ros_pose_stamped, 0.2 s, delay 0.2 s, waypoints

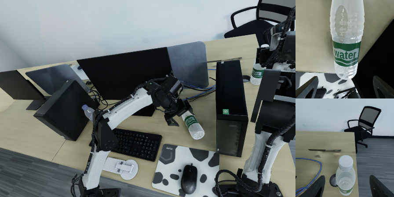R 501 -549 235, 94 -17 -28, -18 -98 -1, 73. L 299 -138 101, -4 -41 -91, 28 -88 38, 88. Camera -148 -180 710, 70 26 -67, 5 -95 -32
right_pose: {position: {x: 0.5008, y: -0.5490, z: 0.2345}, orientation: {x: 0.798, y: -0.074, z: 0.597, w: 0.051}}
right_gripper: {position: 0.0729}
left_pose: {position: {x: 0.2994, y: -0.1378, z: 0.1010}, orientation: {x: 0.969, y: 0.133, z: -0.048, w: 0.203}}
left_gripper: {position: 0.0878}

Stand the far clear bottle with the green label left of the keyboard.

right_pose: {position: {x: 0.5394, y: -0.5528, z: 0.2378}, orientation: {x: 0.795, y: -0.073, z: 0.601, w: 0.051}}
right_gripper: {position: 0.0716}
left_pose: {position: {x: 0.2943, y: -0.1642, z: 0.0480}, orientation: {x: 0.968, y: 0.128, z: -0.057, w: 0.206}}
left_gripper: {position: 0.0870}
